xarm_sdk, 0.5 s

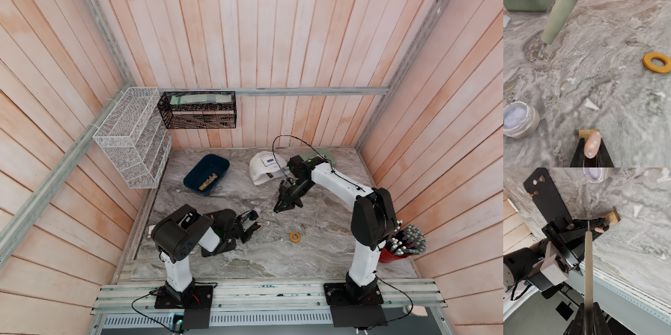R 269 -41 152, -33 64 -69, -22 -76 -61, 7. L 260 32 26, 37 -82 -44, -91 -41 -1, 10. Camera -113 62 871, 64 -1 -77, -2 -100 0
right.set_servo_cartesian([268.9, -41.5, 151.8, -138.8, 23.3, 3.0])
right.set_gripper_position(66)
left.set_servo_cartesian([260.0, 32.0, 25.7, -179.2, -63.9, -66.7])
left.set_gripper_position(93)

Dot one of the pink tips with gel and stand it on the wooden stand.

right.set_servo_cartesian([268.8, -39.4, 155.2, -137.8, 23.4, 3.5])
right.set_gripper_position(0)
left.set_servo_cartesian([258.6, 33.2, 21.5, -179.4, -63.4, -66.6])
left.set_gripper_position(0)
